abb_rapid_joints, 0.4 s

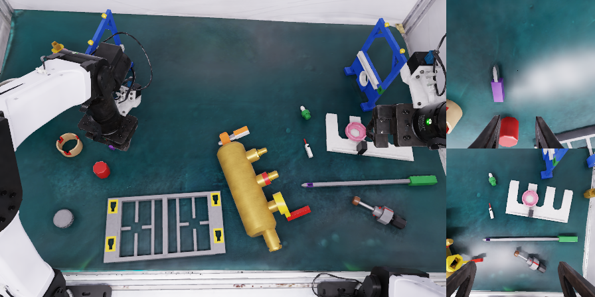R joints -3 71 75 -70 -1 -5, 271 -318 225, 40 0 -91, -1 -100 0, 93. L joints -15 109 77 -59 -1 7, 331 222 52, 0 1 -100, -37 -93 -1, 35. Camera -14 21 724, 44 -5 -90, -2 -100 5
T_ROB_R: MoveAbsJ [-3.0,71.1,74.8,-70.1,-1.4,-5.0], vmax, fine, tool0;
T_ROB_R: g_MoveTo 92.6;
T_ROB_L: MoveAbsJ [-14.8,109.1,76.9,-58.7,-0.9,7.3], vmax, fine, tool0;
T_ROB_L: g_MoveTo 35.0;

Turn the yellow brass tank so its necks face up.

T_ROB_L: MoveAbsJ [-28.2,101.8,69.0,-55.7,-4.5,-14.7], vmax, fine, tool0;
T_ROB_L: g_MoveTo 23.8;
